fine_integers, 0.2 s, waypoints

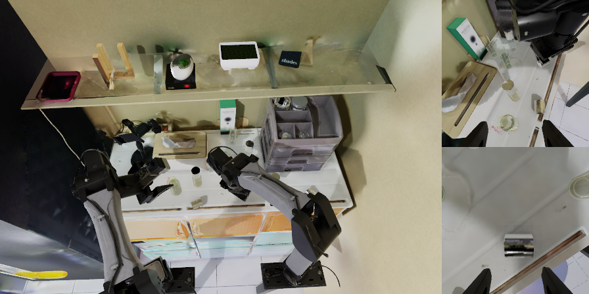R 277 -54 70, 24 -17 -96, -61 -79 -1, 54. L 247 181 239, 45 -71 -55, -89 -42 -19, 58. Camera -86 33 903, 55 -3 -84, -5 -100 0
27663,-5353,7039,28638,-9736,4356,5371,24698,18064,23895,20268,-14407,12427,5759

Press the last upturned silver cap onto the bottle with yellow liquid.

27839,-5860,6638,28213,-9716,4785,5340,24653,18068,23889,20146,-14290,12463,5776
